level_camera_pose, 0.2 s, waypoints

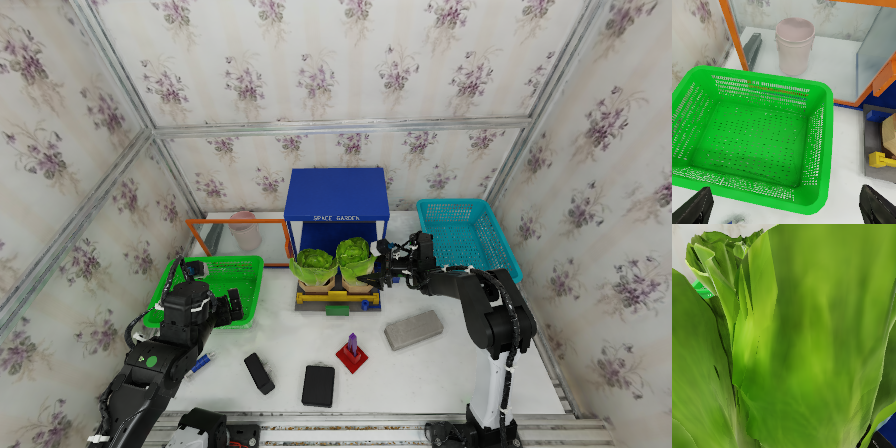R 60 741 472, -97 20 17, 18 3 98, 75. L -305 617 317, -17 60 78, 98 1 21, 96. Camera 860, -2 75 66, 100 3 0
R515685368403520517518503598075 L424654329483560578598501521096

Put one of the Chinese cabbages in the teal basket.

R515680368403520517518502598045 L424654329483560578598501520096
